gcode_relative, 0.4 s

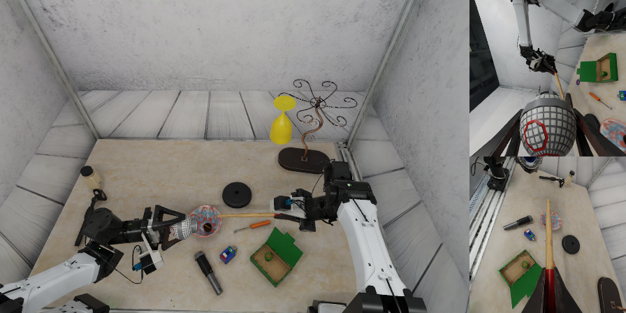R 239 -192 236, 20 75 -63, 95 0 31, 12. L 191 63 257, 10 -99 7, -15 -8 -99, 64. Camera -131 -80 895, 66 2 -75, 2 -100 -1

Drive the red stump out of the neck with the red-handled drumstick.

T1 G91 G1 X-11.7 Y6.7 Z8.5 A-0.2 B-1.2 C2.4 S0.0
T2 G91 G1 X0.0 Y0.0 Z0.0 A0.0 B0.0 C0.0 S53.7
